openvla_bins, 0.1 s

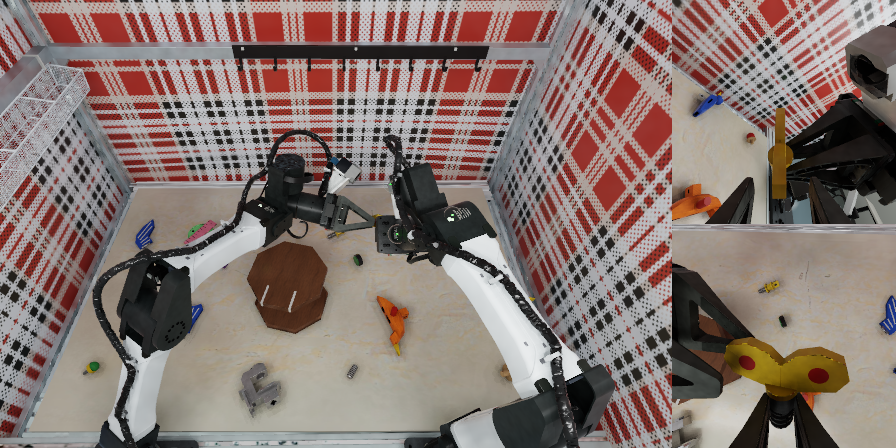R 106 23 757, -19 7 98, 98 -1 19, 18. L 65 -4 772, 97 24 -10, -9 -8 -99, 37. Camera 876, 1 -64 -77

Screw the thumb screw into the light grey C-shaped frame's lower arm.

128 128 128 128 128 128 0 128 128 128 128 128 128 101
